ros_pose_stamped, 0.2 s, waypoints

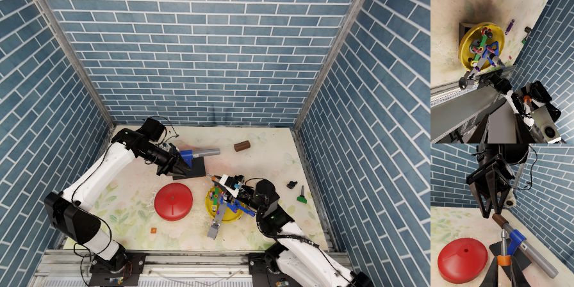R 226 -74 271, 51 86 -5, 82 -47 33, 13. L 260 41 276, -13 -78 -62, 40 -61 69, 26. Camera -108 -59 899, 63 -1 -78, 0 -100 2
right_pose: {position: {x: 0.2259, y: -0.0737, z: 0.2706}, orientation: {x: -0.562, y: -0.455, z: -0.649, w: 0.236}}
right_gripper: {position: 0.0130}
left_pose: {position: {x: 0.2604, y: 0.0412, z: 0.2758}, orientation: {x: 0.885, y: 0.158, z: -0.146, w: 0.413}}
left_gripper: {position: 0.0265}

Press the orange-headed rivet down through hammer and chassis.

right_pose: {position: {x: 0.2277, y: -0.0697, z: 0.2608}, orientation: {x: -0.559, y: -0.464, z: -0.647, w: 0.232}}
right_gripper: {position: 0.0000}
left_pose: {position: {x: 0.2539, y: 0.0106, z: 0.2888}, orientation: {x: 0.823, y: 0.288, z: -0.284, w: 0.399}}
left_gripper: {position: 0.0272}
